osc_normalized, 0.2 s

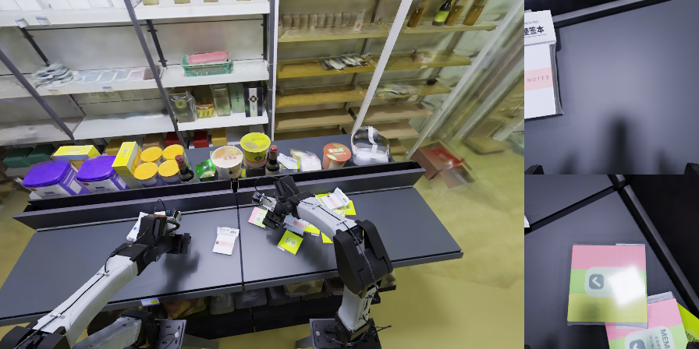R 392 -78 92, 31 45 -84, 91 -38 13, 92. L 288 268 94, 56 -7 -83, -12 -99 0, 87. Camera -48 -52 854, 65 0 -76, -1 -100 -1

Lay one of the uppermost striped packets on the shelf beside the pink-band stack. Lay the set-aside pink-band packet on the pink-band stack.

[0.000, 0.000, 0.000, 0.000, 0.000, 0.000, -1.00, -0.067, -0.164, 0.002, 0.008, 0.011, -0.030, -0.86]
